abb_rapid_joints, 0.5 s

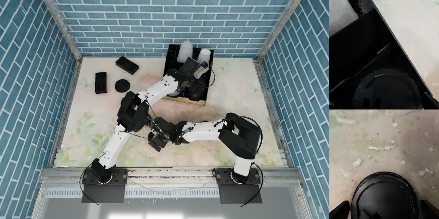R joints 64 107 58 -11 4 5, 193 71 17, 26 41 -87, 85 -53 0, 94. L joints -42 139 124 -32 6 6, 458 -138 117, 43 -53 -73, -78 -63 0, 89. Camera -139 46 936, 47 -1 -88, 0 -100 1
T_ROB_R: MoveAbsJ [64.1,107.1,57.7,-11.0,4.2,5.3], vmax, fine, tool0;
T_ROB_R: g_MoveTo 93.8;
T_ROB_L: MoveAbsJ [-42.2,138.9,124.3,-32.2,5.5,6.4], vmax, fine, tool0;
T_ROB_L: g_MoveTo 89.2;

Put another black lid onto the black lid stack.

T_ROB_R: MoveAbsJ [63.8,107.4,57.8,-11.0,3.9,5.2], vmax, fine, tool0;
T_ROB_R: g_MoveTo 85.5;
T_ROB_L: MoveAbsJ [-42.4,138.8,123.3,-31.4,5.7,6.6], vmax, fine, tool0;
T_ROB_L: g_MoveTo 94.2;
